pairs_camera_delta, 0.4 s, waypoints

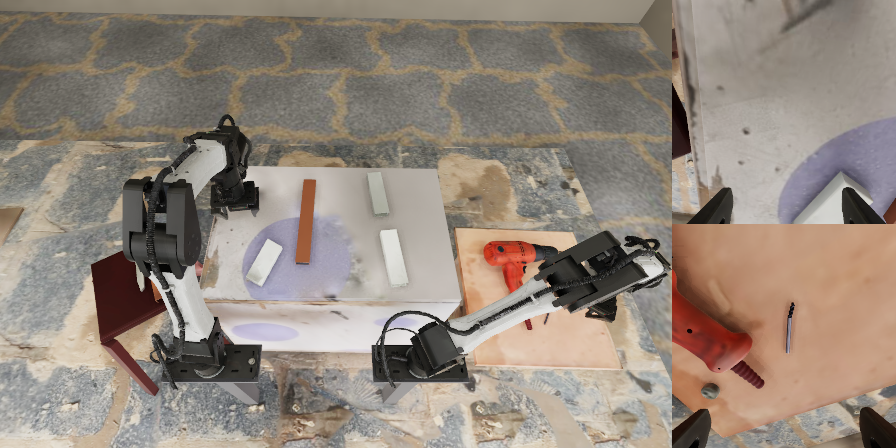R 613 208 956, -8 51 85, 85 49 -21, 93. L -244 -26 936, -1 53 85, 99 -11 8, 67. Camera 1007, 2 -55 -84

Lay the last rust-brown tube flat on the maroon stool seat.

R: position x=+0 y=+0 z=+0 rotation rx=+0.1 ry=+0.0 rz=+0.0 grip=+1 | L: position x=+167 y=-25 z=+18 rotation rx=-2.2 ry=+4.9 rz=+8.0 grip=+1
